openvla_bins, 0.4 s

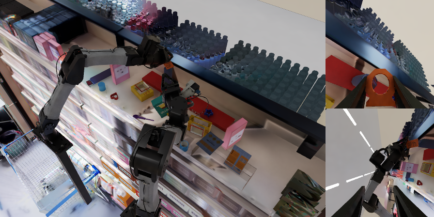R 10 -111 1032, -32 -83 46, 6 47 88, 62. L 22 -253 1279, 59 -18 79, 75 -22 -62, 52. Camera 1023, 0 -66 -75

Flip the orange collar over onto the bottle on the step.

128 128 128 128 128 128 171 128 128 129 128 127 128 28
